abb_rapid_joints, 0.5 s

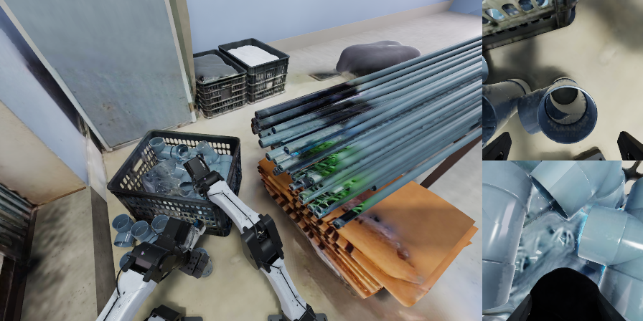R joints 39 131 127 -48 18 19, 490 117 183, 65 14 -74, 23 -97 2, 54. L joints -21 55 56 -70 3 5, 183 132 174, 31 -17 -94, -45 -89 1, 95. Camera -49 -46 888, 68 1 -73, -2 -100 -3
T_ROB_R: MoveAbsJ [38.5,130.6,126.8,-47.5,17.7,18.8], vmax, fine, tool0;
T_ROB_R: g_MoveTo 54.0;
T_ROB_L: MoveAbsJ [-20.8,55.2,55.9,-70.4,2.9,5.3], vmax, fine, tool0;
T_ROB_L: g_MoveTo 94.6;

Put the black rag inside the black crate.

T_ROB_R: MoveAbsJ [38.3,131.3,125.2,-43.4,17.1,18.4], vmax, fine, tool0;
T_ROB_R: g_MoveTo 34.5;
T_ROB_L: MoveAbsJ [-24.5,54.2,54.2,-67.5,1.2,2.0], vmax, fine, tool0;
